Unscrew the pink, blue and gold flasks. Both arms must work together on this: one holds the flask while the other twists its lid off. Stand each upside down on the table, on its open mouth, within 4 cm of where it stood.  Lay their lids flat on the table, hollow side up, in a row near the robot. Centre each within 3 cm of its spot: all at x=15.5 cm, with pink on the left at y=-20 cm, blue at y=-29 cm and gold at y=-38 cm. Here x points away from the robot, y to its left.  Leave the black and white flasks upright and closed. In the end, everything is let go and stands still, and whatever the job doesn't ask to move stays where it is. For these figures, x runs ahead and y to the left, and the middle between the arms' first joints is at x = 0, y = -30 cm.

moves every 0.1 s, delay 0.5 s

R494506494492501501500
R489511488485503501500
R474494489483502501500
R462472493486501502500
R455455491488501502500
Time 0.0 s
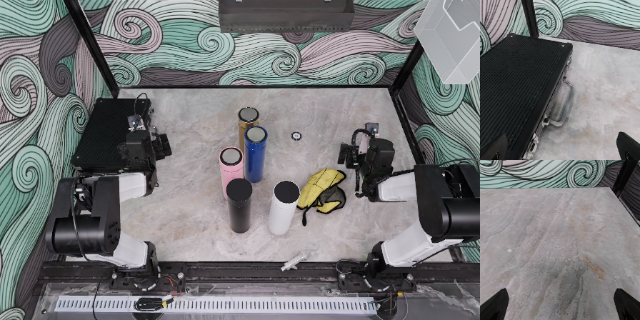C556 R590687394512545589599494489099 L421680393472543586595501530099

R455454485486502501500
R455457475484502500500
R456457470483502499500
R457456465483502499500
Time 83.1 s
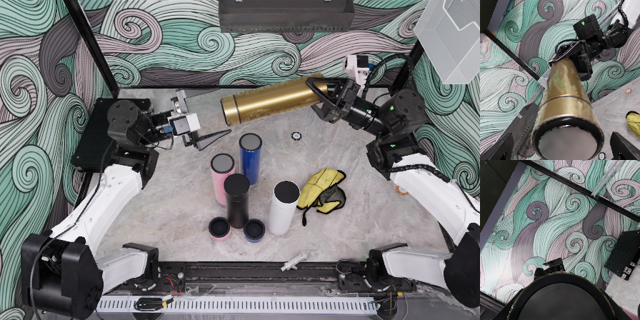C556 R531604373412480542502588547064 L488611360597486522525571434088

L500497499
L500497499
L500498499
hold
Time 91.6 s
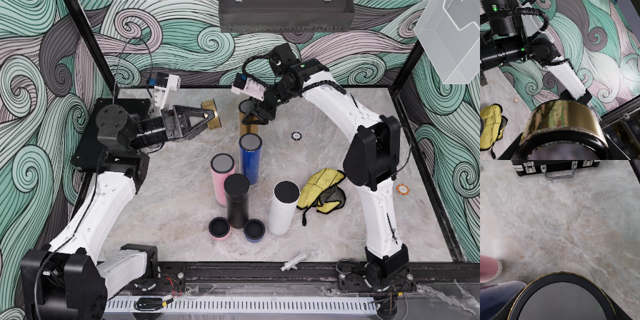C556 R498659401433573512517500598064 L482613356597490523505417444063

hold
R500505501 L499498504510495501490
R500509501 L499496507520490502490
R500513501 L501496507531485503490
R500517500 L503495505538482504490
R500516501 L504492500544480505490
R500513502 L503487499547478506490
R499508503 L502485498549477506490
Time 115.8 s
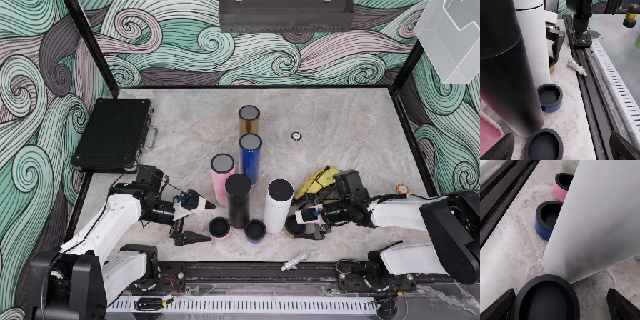C556 R531697332414551501484471594086 L477677322592540494493499400086

R499498498
R498496498
R498496498
R498492496503498503500
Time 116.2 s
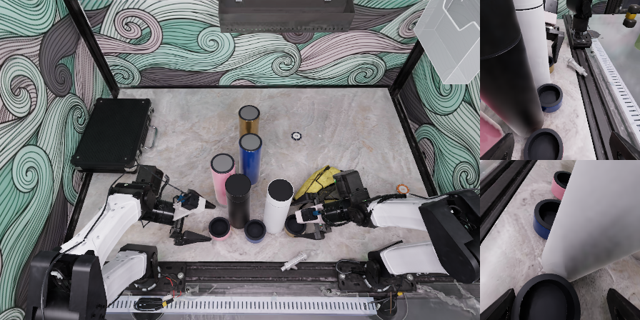C556 R532699332416554502484471595086 L477677322592540494493499400086

R499488495505498504500
R501483492509499505500
R503482491511500506500
R507478489513500506500
R509475489514501506500
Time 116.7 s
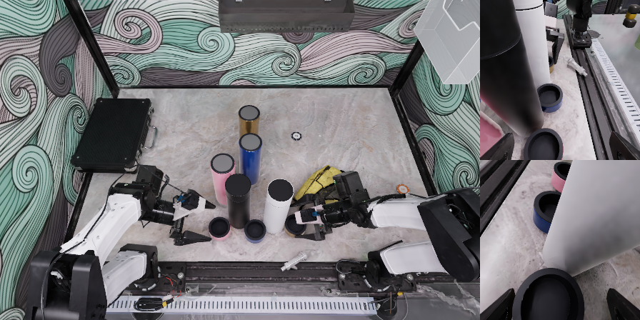C556 R533699332416554503485471595086 L477677322592540494493499400086

R510472488510500504500
R509473483504498502500
R508478482492497498500
R507478483484496496500
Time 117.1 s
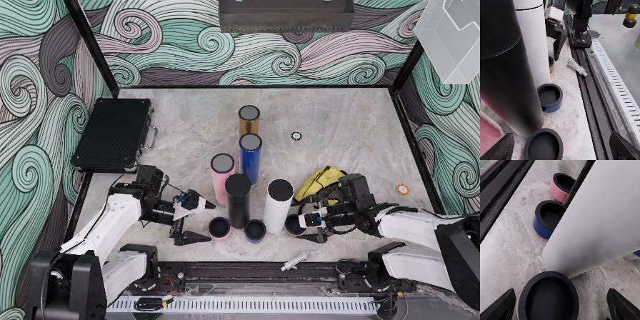C556 R534694330414549510487458590086 L477677322592540494493499400086

R505482486484497496500
R503489486485497497500
R501496486489497498500
R500496490493497500500
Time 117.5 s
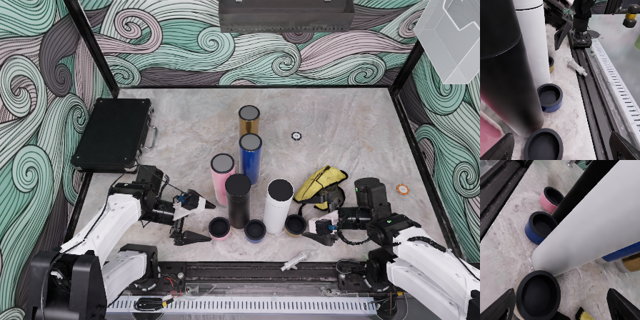C556 R537685328412544518490446584086 L477677322592540494493499400086

R499494495497498501500
R498492497
R498491499
R497491500501498502500
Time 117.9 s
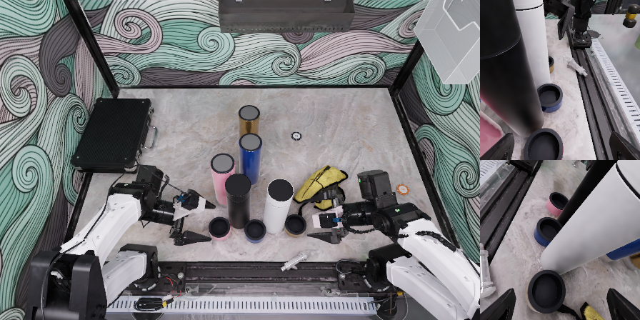C556 R538681326414550510487459590086 L477677322592540494493499400086

R497492500501498502500
R498495500
R499498499
hold
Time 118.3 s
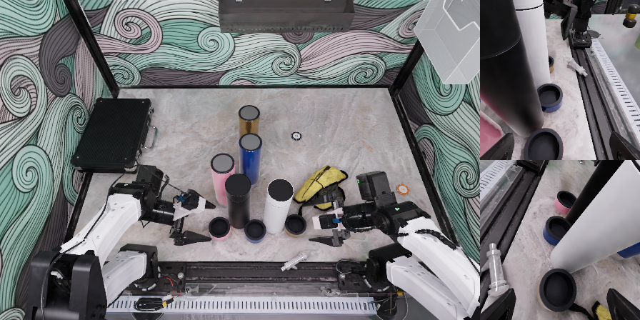C556 R539682324415552508486463592086 L477677322592540494493499400086

hold
hold
hold
hold
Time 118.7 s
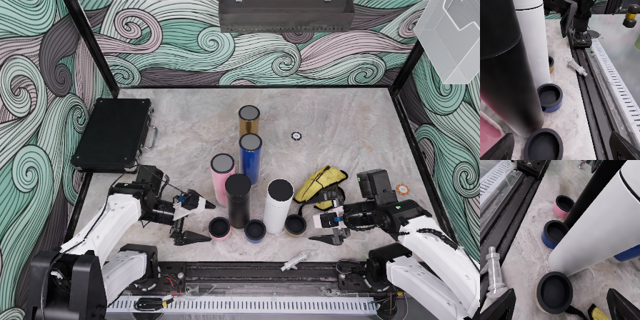C556 R538680324414550508486461591086 L477677322592540494493499400086

hold
hold
hold
hold
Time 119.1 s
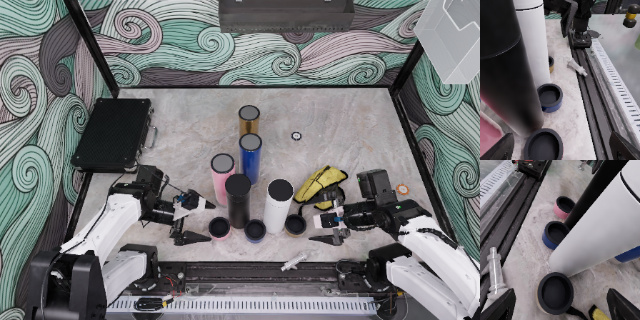C556 R538680324414550507485462591086 L477677322592540494493499400086

hold
hold
hold
hold
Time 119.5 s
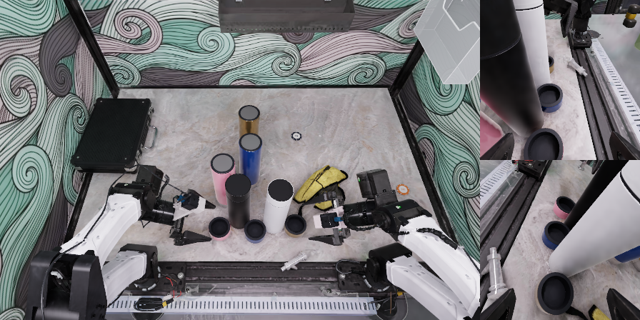C556 R538679324414550507485462591086 L477677322592540494493499400086

hold
hold
hold
hold
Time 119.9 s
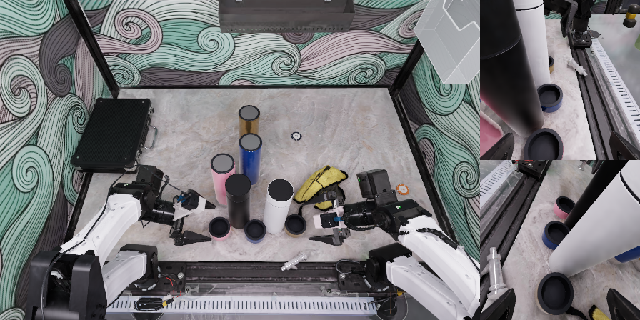C556 R538679324414550507485462591086 L477677322592540494493499400086

done
